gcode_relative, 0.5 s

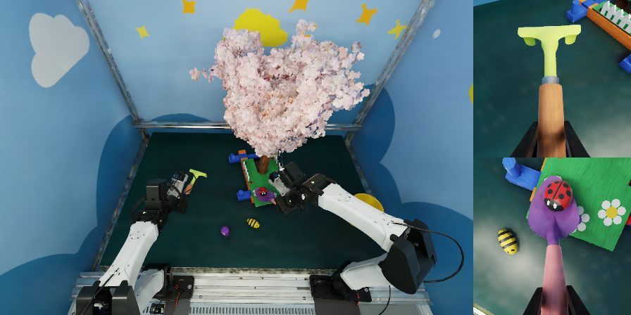R 257 -114 129, 27 20 -94, 55 -84 -2, 22. L 298 263 123, 71 -27 -65, -35 -94 0, 22. Camera -126 62 870, 64 0 -77, 1 -100 1

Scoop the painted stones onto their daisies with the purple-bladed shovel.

T1 G91 G1 X4.1 Y3.8 Z8.0 A-1.9 B2.3 C-0.3 S0.0
T2 G91 G1 X0.0 Y0.0 Z0.0 A0.0 B0.0 C0.0 S0.0
